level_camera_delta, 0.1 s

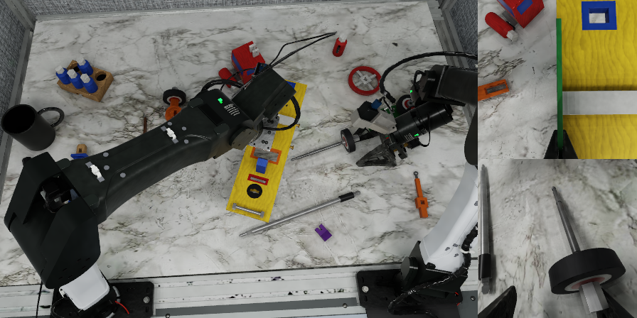R 265 763 332, -74 64 -19, 0 29 96, 71. L 22 656 342, 15 87 48, 95 0 -30, 4. Camera 790, -1 93 38, 100 1 0

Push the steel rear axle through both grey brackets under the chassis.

R496497505503501502501 L500500500500500500496
